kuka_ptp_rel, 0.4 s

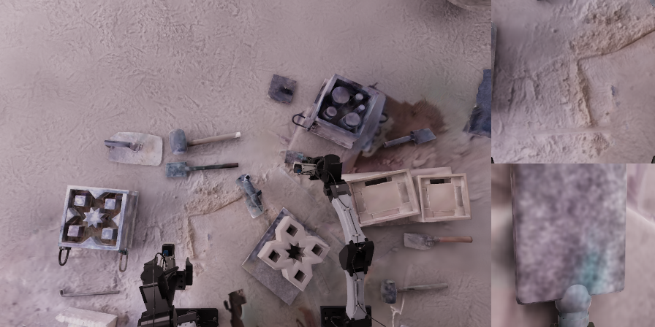R joints 9 160 135 -27 -13 -77, 645 -169 9, 55 31 -78, 83 -9 55, 15. L joints 12 77 100 -85 6 12, 275 351 346, 47 0 -88, -3 -100 -1, 92. Camera 463 191 1377, 12 -6 -99, 1 -100 6

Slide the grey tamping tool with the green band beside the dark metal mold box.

R: PTP_REL {A1 0.13, A2 -0.09, A3 -0.18, A4 0.07, A5 0.06, A6 0.11}
R: GRIP(0.0)
